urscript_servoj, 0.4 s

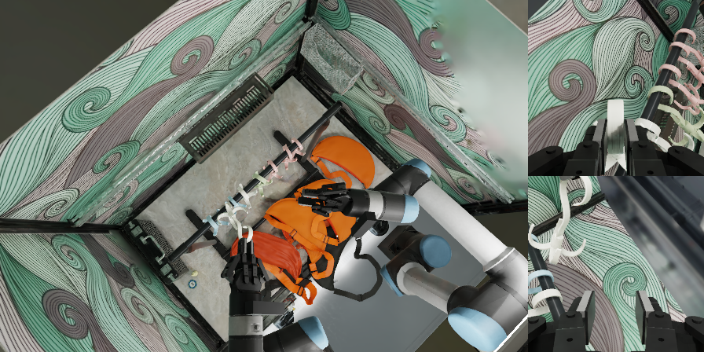R joints -186 -101 119 -215 -44 -49, 462 -36 756, 74 65 19, 19 -47 86, 30. L joints -202 -110 103 -158 -110 48, 479 161 796, 71 -65 -26, -63 -42 -66, 12. Camera 470 107 1645, 12 -11 -99, -69 -72 0
servoj([-3.2491, -1.7545, 2.0777, -3.7548, -0.7608, -0.8616]) # right
rq_move(164) # right
servoj([-3.5200, -1.9140, 1.8053, -2.7533, -1.9192, 0.8405]) # left
rq_move(218) # left

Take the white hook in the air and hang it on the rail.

servoj([-2.8483, -1.6707, 2.1363, -3.7749, -1.6290, -0.3794]) # right
rq_move(165) # right
servoj([-3.5491, -1.9454, 1.5608, -2.1008, -1.5937, 0.2557]) # left
rq_move(255) # left
